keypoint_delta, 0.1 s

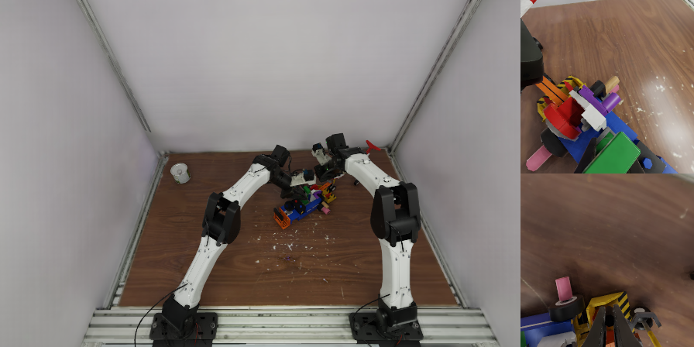R 222 792 635, -18 89 41, 92 1 39, 10. L 143 783 530, 77 62 -18, -23 -1 -97, 22. Camera 879, -3 77 64, 100 4 0

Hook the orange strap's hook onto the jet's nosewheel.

R499501501511500506504500498 L499500500506500523496499481
